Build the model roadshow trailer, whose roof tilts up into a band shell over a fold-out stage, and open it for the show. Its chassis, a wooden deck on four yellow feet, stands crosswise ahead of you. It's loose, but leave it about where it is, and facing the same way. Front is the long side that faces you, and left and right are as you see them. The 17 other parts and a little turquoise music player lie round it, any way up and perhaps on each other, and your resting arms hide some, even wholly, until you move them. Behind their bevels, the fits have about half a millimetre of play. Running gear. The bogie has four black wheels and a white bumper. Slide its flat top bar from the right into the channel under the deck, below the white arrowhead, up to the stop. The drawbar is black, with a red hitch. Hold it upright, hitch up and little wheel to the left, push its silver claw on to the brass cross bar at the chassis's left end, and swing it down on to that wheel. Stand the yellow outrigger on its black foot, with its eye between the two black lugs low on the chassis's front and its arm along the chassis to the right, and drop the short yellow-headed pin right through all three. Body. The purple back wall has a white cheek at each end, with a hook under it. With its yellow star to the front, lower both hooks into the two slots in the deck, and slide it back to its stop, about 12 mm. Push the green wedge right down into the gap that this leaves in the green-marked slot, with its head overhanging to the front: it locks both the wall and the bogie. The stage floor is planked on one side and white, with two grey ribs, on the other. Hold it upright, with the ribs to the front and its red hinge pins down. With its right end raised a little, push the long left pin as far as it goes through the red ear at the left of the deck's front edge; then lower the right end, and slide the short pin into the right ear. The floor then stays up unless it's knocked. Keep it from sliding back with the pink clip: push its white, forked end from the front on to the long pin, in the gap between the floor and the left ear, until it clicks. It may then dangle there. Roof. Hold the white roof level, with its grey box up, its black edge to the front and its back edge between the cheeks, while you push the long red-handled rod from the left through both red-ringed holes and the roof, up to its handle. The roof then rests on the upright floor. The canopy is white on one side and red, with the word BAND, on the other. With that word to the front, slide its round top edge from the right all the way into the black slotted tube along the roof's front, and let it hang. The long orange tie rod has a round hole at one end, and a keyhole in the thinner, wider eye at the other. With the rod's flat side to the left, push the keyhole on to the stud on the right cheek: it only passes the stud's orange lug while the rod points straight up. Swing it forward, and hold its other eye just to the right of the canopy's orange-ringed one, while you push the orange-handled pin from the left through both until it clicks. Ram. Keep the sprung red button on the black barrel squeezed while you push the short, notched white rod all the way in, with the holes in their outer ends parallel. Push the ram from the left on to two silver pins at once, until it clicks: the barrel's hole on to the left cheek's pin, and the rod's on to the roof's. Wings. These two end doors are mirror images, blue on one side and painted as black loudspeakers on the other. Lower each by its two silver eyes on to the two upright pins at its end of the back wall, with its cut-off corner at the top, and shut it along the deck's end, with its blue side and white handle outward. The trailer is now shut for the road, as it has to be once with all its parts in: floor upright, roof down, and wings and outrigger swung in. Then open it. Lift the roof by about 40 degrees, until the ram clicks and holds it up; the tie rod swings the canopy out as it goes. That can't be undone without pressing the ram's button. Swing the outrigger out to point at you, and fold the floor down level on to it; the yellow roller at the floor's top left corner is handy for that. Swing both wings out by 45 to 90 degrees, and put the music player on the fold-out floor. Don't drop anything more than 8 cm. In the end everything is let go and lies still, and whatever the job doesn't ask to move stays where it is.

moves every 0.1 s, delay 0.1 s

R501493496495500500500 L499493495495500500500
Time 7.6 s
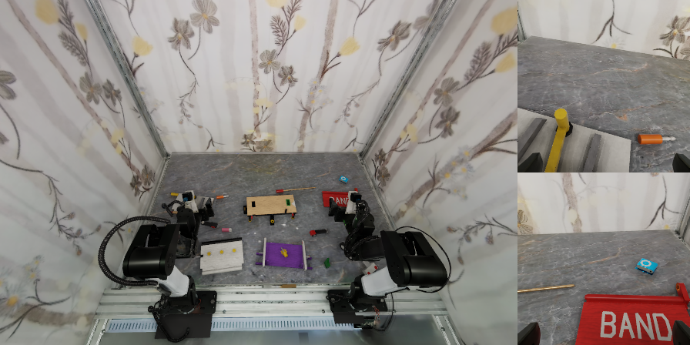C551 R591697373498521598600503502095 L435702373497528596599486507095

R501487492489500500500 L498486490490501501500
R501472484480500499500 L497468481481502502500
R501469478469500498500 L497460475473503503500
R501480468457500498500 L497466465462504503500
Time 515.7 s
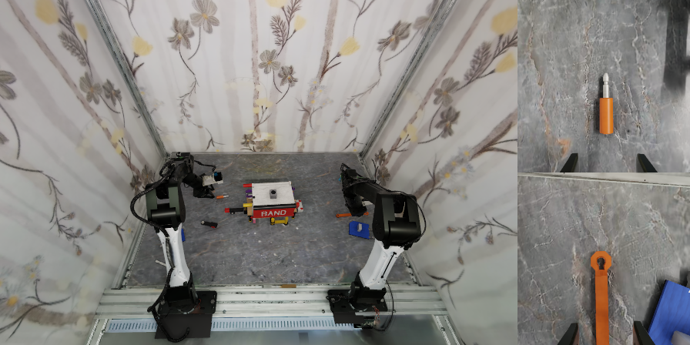C551 R616717368549587504510499401039 L446713389549587507515500401042

R505508503
R504508502
R505509501
R505509500
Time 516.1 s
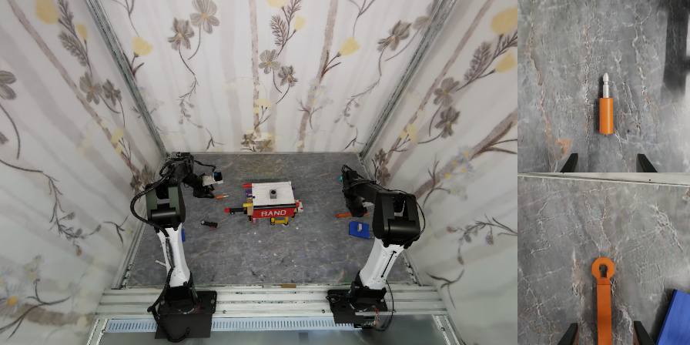C551 R618720369549587505510499401039 L446713389549587507515500401042

R504508501
R503507501
R502505501
R501504500
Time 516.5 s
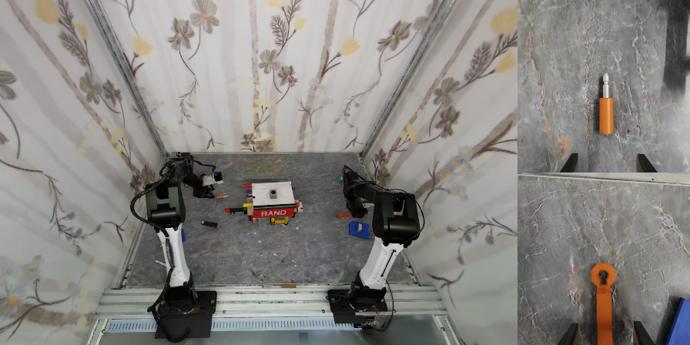C551 R619722369550587505510500401039 L446713389549587507515500401042

R501503500
R500502499
R500502499
R500502499
R500502499
R500502499
R500502499
R500502499
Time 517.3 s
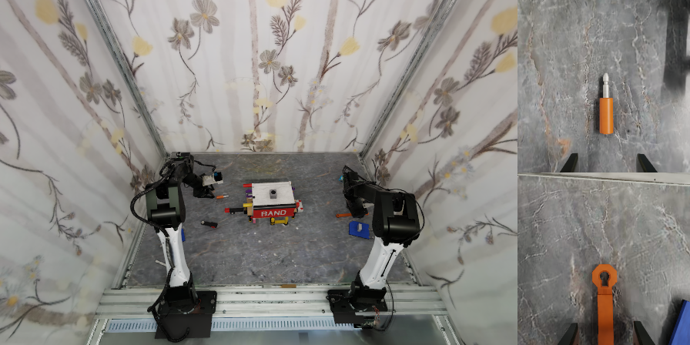C551 R619722369550587505511499401039 L446713389549587507515500401042

R500502499
hold
hold
hold
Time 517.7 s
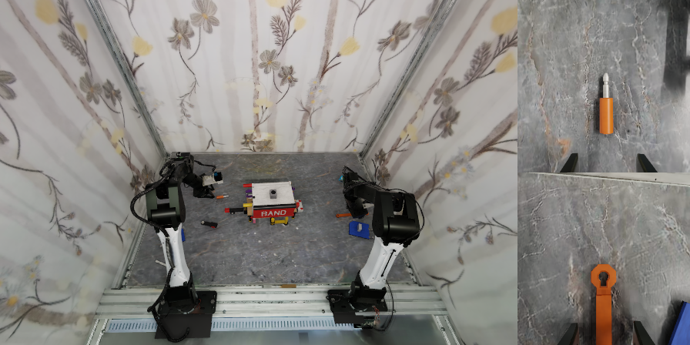C551 R619722369550587505512499401039 L446713389549587507515500401042

R500500500500500499476
R500500500500500499476
R500500500500500500488
hold
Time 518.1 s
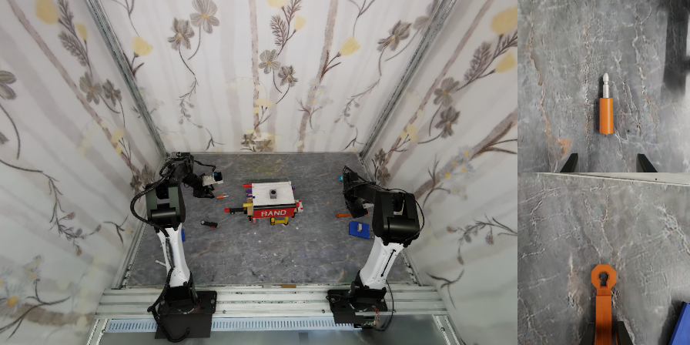C551 R619722369550587505512498401016 L446713389549587507515500401042

hold
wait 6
R500499500500500499485
R500499500500500499485
R500500500500500500490
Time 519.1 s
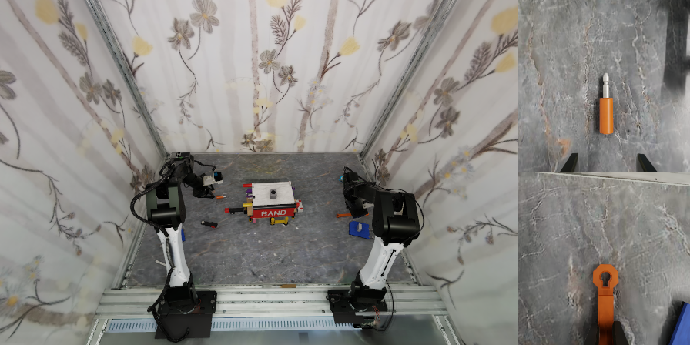C551 R619722369550587505512498401011 L446713389549587507515500401042

R500500500500500500490
R500499500500500499490
R500497500
R500494500
R500484500
R500475500
R500468502
R500464504503501499490
R500468504504501499490
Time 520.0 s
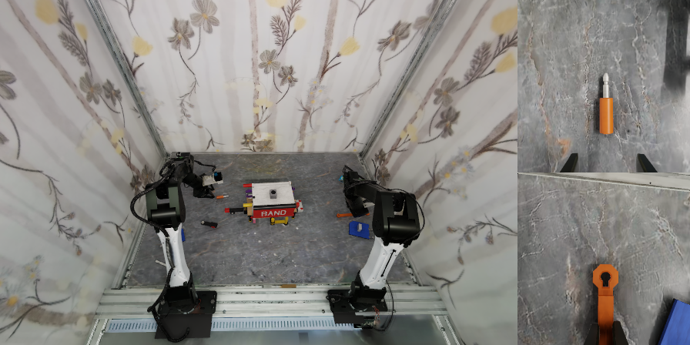C551 R619719369550587503512496401011 L446713389549587507515500401042

R500476502503501499490
R500483501
R500485502
R501485504504500499490
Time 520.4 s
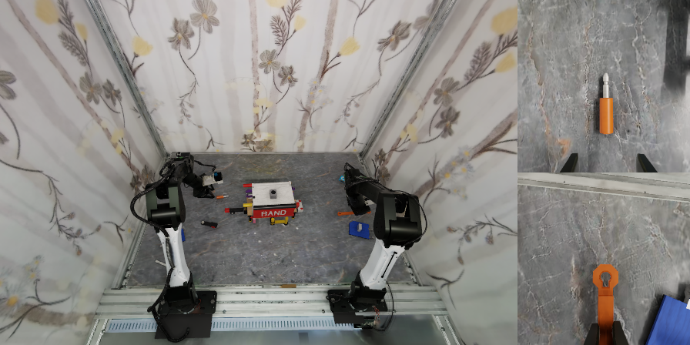C551 R619716368549587503512496401011 L446713389549587507515500401042

R501485505504500499490
R501485505504501499490
R501485505504501499490
R501485505504501499490
R501485505504501499490
R501485505504501499490
R501485505504501499490
R501485505504501499490
R501486505504500499490
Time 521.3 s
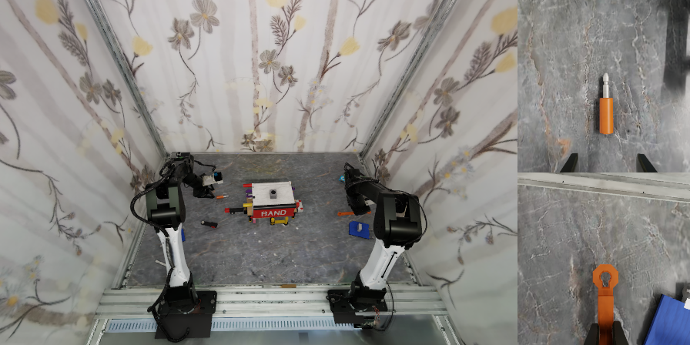C551 R619715369549587503512496401011 L446713389549587507515500401042

R501490504503500499490
R500495501
hold
hold
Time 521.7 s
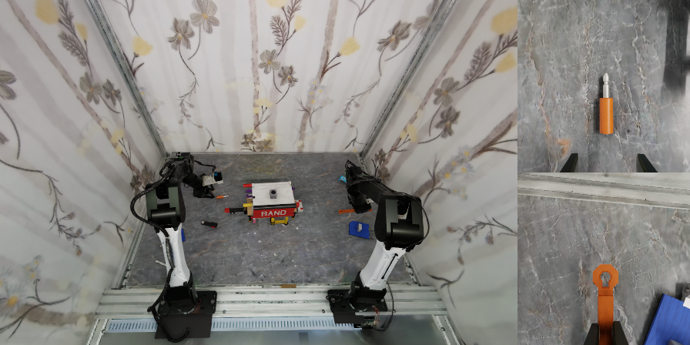C551 R619713369550586505512499401011 L446713389549587507515500401042

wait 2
L503505501
L506510502501499501500
L508515502
L509519501
L507517501
L504514502
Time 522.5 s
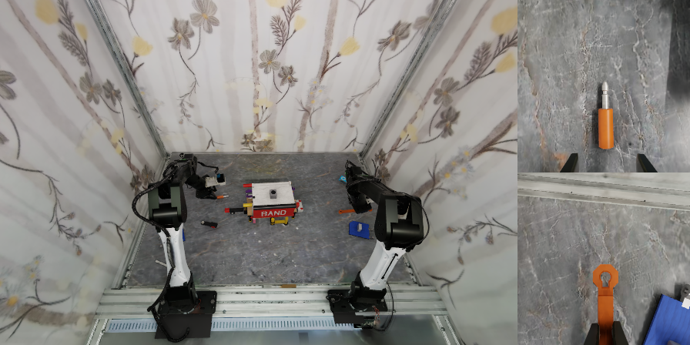C551 R619713369550586505512498401011 L449715389549587508514501401042

L503514501
L503515500
L504517499498498501500
L503517498498498501500
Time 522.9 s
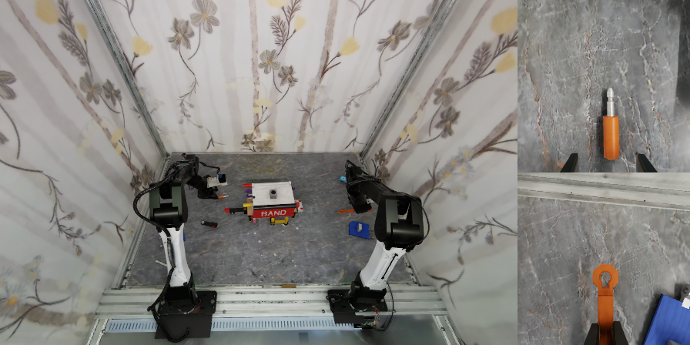C551 R619713369550586505512499401011 L450717390549587509514503401042

L503516498498498501500
L502515498498498500500
L501513498498498500500
L500513498497498500500
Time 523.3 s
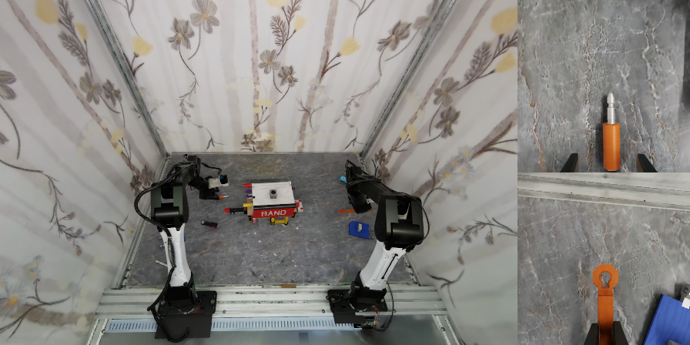C551 R619713369550586505512499401011 L451718391548587510514503401042

L500512497497498500500
L500511497497498500500
L500509497
L500509497
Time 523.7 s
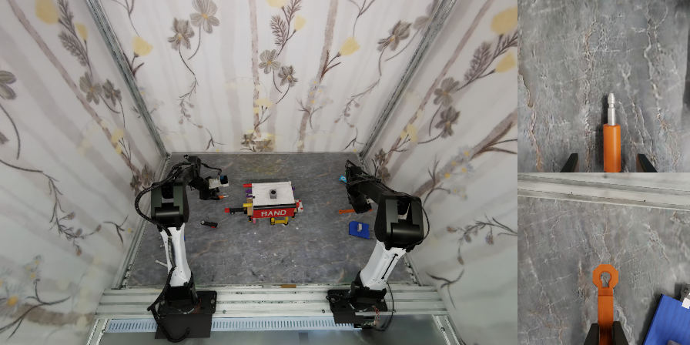C551 R619713369550586505512499401011 L451719391548587510515503401042

L500509497
L500509497
L500509497
L500509497
L500508497
L500506498
L500504499
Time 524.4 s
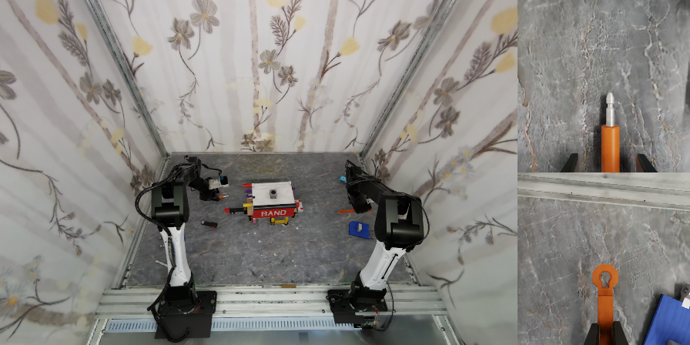C551 R619713369550586505512499401011 L451721390548587509516501401042

L500504499
L500504499
L500504499
L500504499
L500503499
L500503499
L500502499
hold
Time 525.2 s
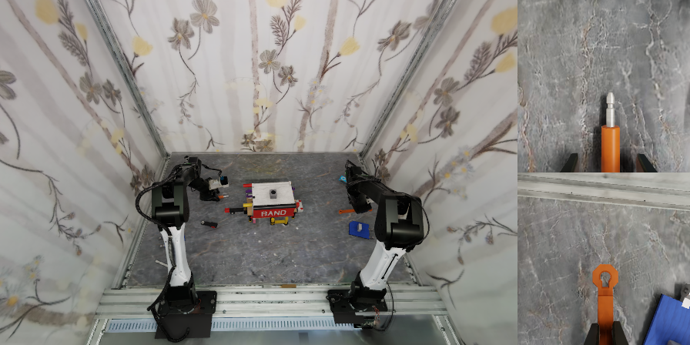C551 R619713369550586505512499401011 L451721390548587509516501401042

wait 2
L500501499500500500475
L500500499500500500475
L500500500500500500487
hold
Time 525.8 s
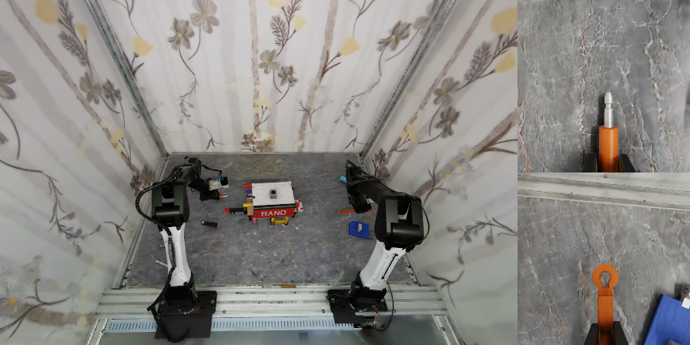C551 R619713369550586505512499401011 L451722390548587509516501401018

hold
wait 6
L500499500500500500488
L500499500500500500488
L500499500500500500494
